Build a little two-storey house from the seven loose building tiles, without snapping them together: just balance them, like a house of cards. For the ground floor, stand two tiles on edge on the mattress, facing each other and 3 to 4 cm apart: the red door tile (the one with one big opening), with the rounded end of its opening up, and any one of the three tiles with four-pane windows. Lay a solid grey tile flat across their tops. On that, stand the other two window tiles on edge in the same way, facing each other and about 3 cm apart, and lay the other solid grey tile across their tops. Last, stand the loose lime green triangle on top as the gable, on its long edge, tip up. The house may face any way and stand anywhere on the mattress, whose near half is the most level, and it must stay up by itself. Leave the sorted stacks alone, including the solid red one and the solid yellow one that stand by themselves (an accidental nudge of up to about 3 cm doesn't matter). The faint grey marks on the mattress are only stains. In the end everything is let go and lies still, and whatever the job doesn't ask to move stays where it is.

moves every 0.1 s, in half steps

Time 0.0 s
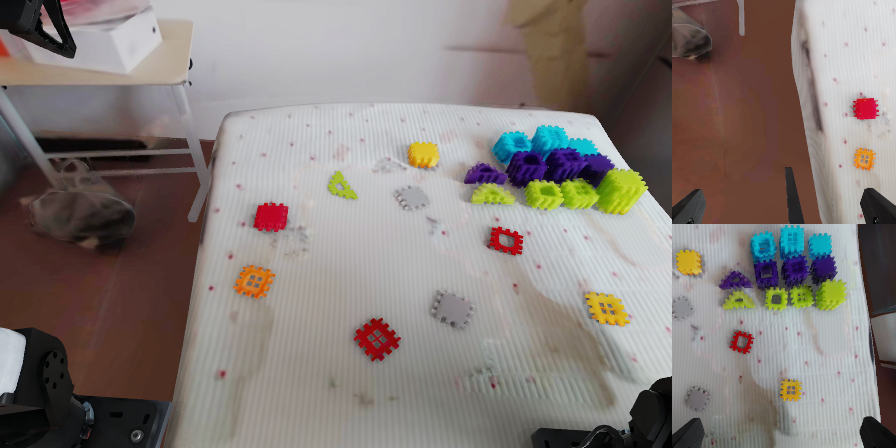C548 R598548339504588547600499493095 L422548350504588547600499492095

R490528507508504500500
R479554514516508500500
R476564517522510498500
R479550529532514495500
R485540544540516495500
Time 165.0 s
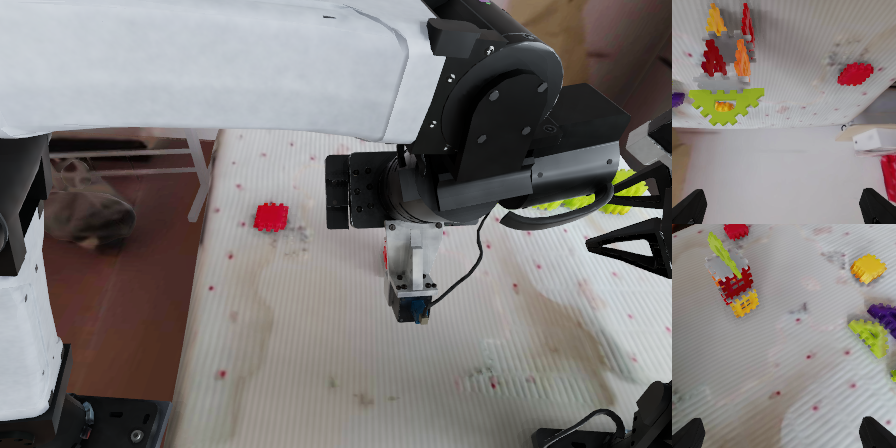C548 R581586330436565541555501584094 L515576329492574567401498490093

L472494487
L476498490
L481500493
L486500495
L488502495
L488502495
L488502495
L488502495
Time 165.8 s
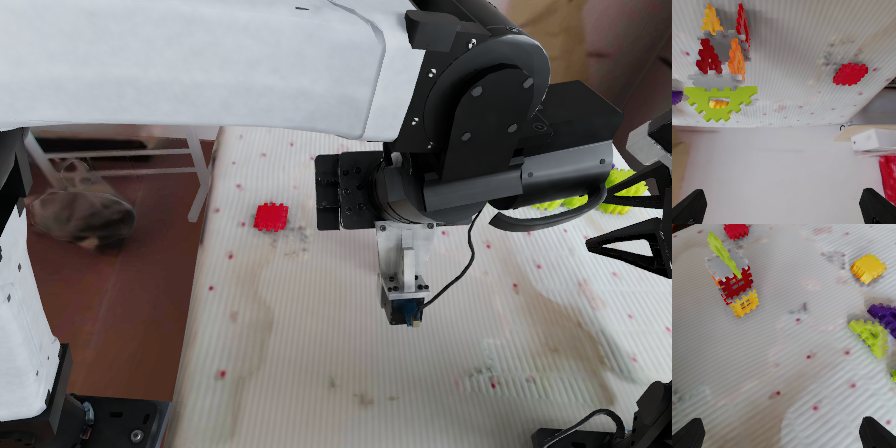C548 R581586330436565541555501584094 L513575328492574567401499490093

L488502495
L491500496
L493498498
hold
hold
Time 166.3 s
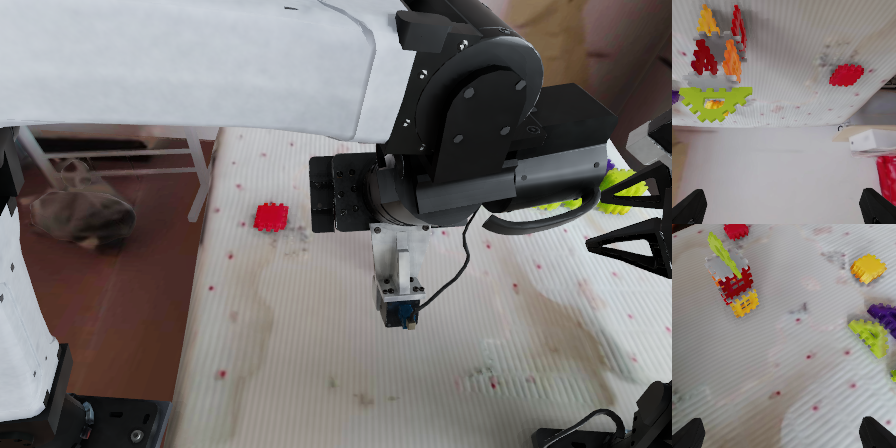C548 R581586330436565541555501584094 L512575327492574567401499489093

hold
hold
hold
hold
hold
hold
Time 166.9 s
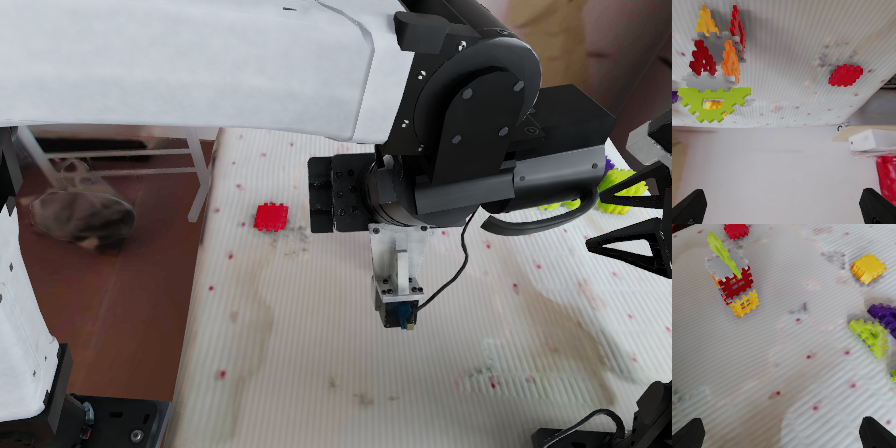C548 R581586330436565541555501584094 L512575327492574567401499489093

hold
hold
hold
hold
hold
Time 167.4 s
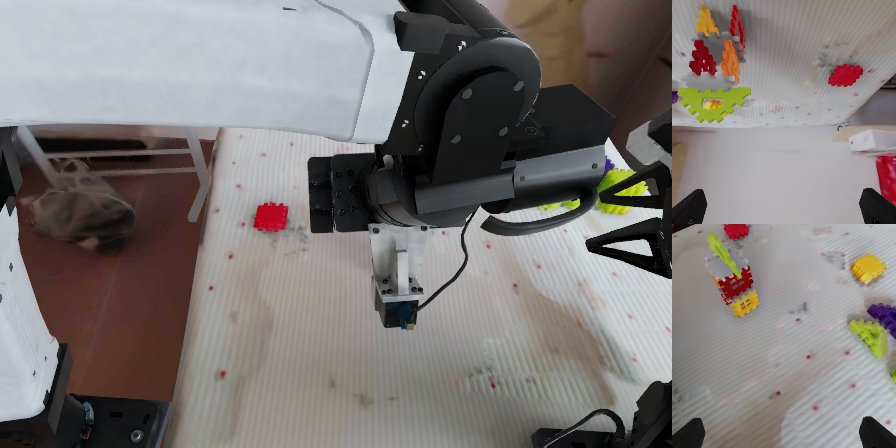C548 R581586330436565541555501584094 L512575327492574567401499489093

hold
hold
hold
hold
hold
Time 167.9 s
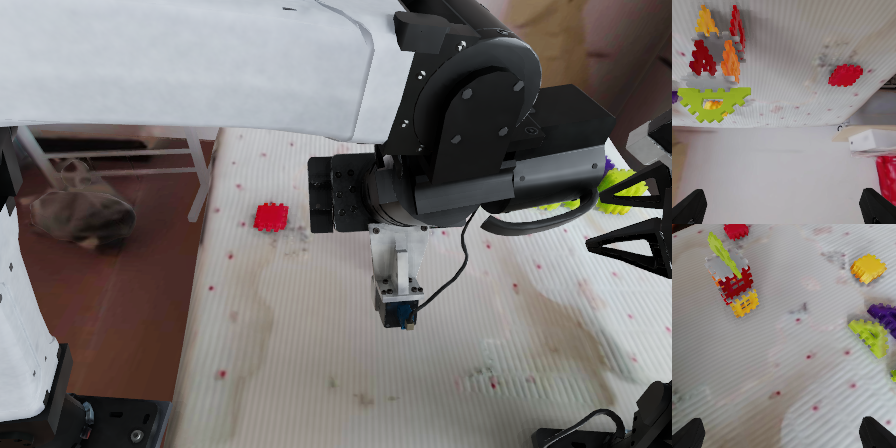C548 R581586330436565541555501584094 L512575327492574567401499489093

done
